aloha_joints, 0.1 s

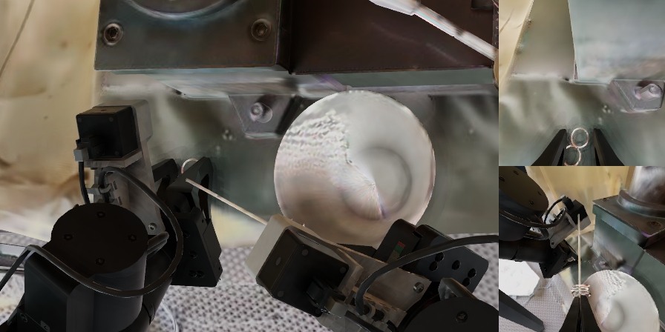R joints 41 59 7 33 -17 -7, 191 13 123, 47 82 -32, 87 -50 0, 2. L joints -31 75 7 22 -22 -22, 254 160 14, 74 1 -67, 0 -100 -1, 27. Camera 151 -200 722, 14 39 -91, 6 -92 -39
[-0.537, 1.309, 0.121, 0.377, -0.385, -0.383, 0.30, 0.723, 1.034, 0.129, 0.570, -0.299, -0.116, 0.02]

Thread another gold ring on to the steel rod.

[-0.540, 1.334, 0.112, 0.336, -0.385, -0.382, 0.24, 0.723, 1.034, 0.129, 0.570, -0.299, -0.116, 0.00]
